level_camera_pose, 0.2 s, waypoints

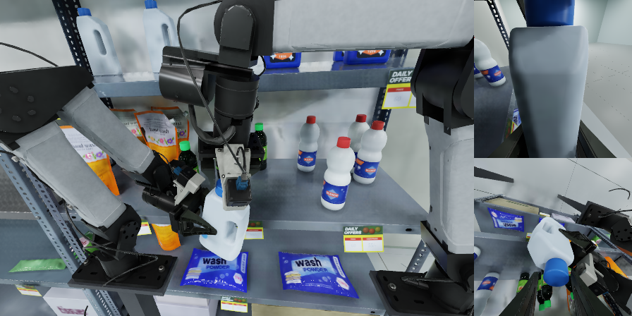R -32 207 319, -17 97 18, -98 -14 -17, 48. L -59 321 337, 90 17 -41, -43 7 -90, 50. Camera 420, -2 45 90, 100 5 0
R492552330483597518402486483048 L485580334590517459457507410050

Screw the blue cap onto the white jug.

R492552330484597519402487484048 L485580334590517459457507410010
